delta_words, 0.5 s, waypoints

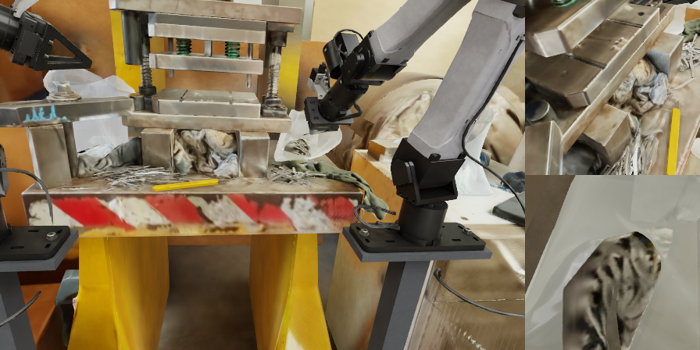R 135 184 780, -22 67 71, 95 0 30, 4. L -289 41 560, 67 38 64, 63 16 -76, 29. Camera 274, 2 37 93, 100 -6 0

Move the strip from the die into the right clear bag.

R left 1 up 2 away 2 tipaway 1 close 4 L right 0 tipaway 0 open 1
